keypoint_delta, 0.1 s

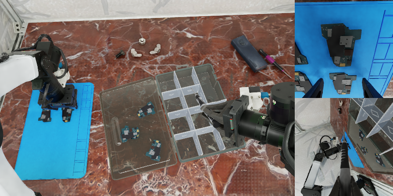R 110 528 232, -75 44 49, 23 87 -44, 13. L -310 706 340, 0 100 0, 100 0 3, 59. Camera 726, -5 89 46, 100 6 0

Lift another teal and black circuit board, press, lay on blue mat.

R500500501503511495497489506 L501491495504500505495500506
